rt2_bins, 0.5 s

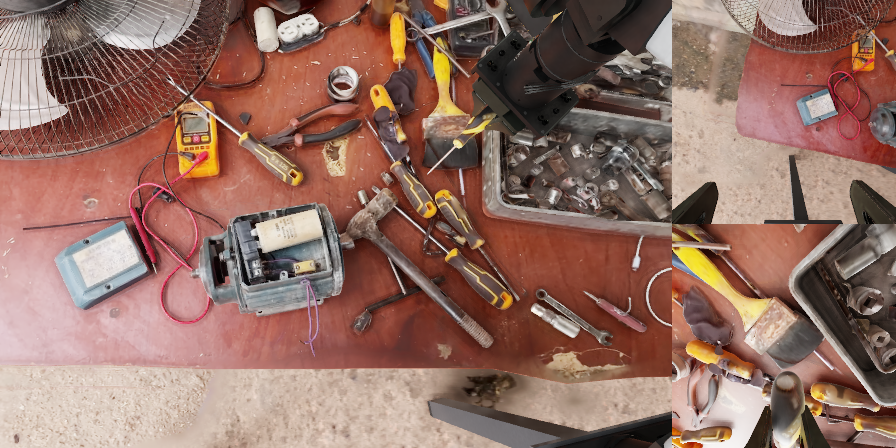R 430 -211 119, 15 3 -99, -82 -56 -14, 19. L 272 358 306, 44 1 -90, 1 -100 0, 92. Camera 191 70 573, 28 -15 -95, -18 -98 10

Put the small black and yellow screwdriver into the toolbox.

0 121 79 129 124 127 124 222 128 128 128 128 128 128 0
